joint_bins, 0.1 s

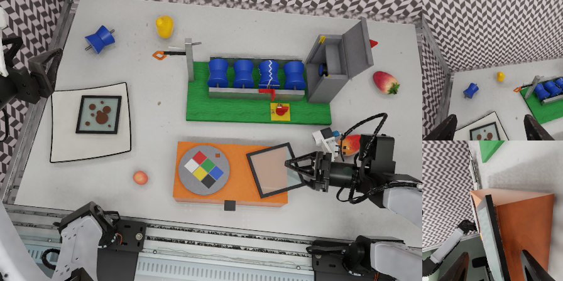R joints 4 77 18 -4 -68 31, 192 -134 82, 12 94 -33, -9 -32 -94, 57. L joints 38 54 65 -39 46 21, 276 369 364, 93 -20 -32, -21 -98 0, 70. Camera -11 50 799, 33 2 -94, 10 -99 1

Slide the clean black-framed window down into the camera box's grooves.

128 125 129 123 127 128 156 128 128 128 128 128 128 193
